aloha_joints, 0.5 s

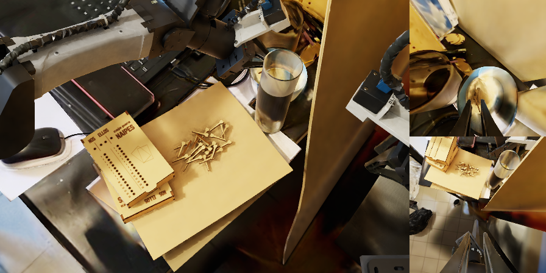R joints 46 46 61 -76 -4 -8, 114 -264 220, 29 40 -87, 82 -58 0, 24. L joints -50 153 132 -23 27 21, 374 -157 59, 7 -78 -62, -99 -11 3, 16. Camera -106 -52 748, 43 0 -90, 0 -100 0
[-0.868, 2.663, 2.310, -0.407, 0.468, 0.373, 0.17, 0.798, 0.801, 1.064, -1.318, -0.075, -0.133, 0.25]

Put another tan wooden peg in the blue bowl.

[-0.872, 2.655, 2.281, -0.346, 0.516, 0.393, 0.13, 0.798, 0.801, 1.064, -1.318, -0.075, -0.133, 0.25]
